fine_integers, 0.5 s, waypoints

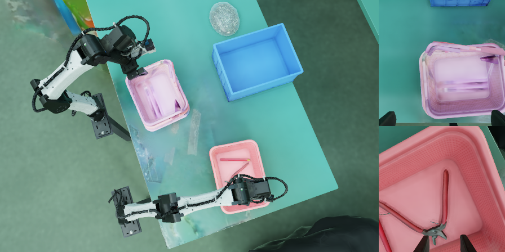R 513 -306 111, 22 -12 -97, -53 -85 -2, 30. L 277 283 320, 50 2 -87, 2 -100 -2, 94. Camera 312 -196 1362, 6 18 -98, 95 -32 0
51306,-30590,11108,29479,-8473,3728,3046,27655,28288,31976,-30155,-210,-8004,9400

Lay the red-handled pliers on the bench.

50519,-30167,2040,29308,-8625,3329,2970,27655,28287,31976,-30155,-210,-8004,9400
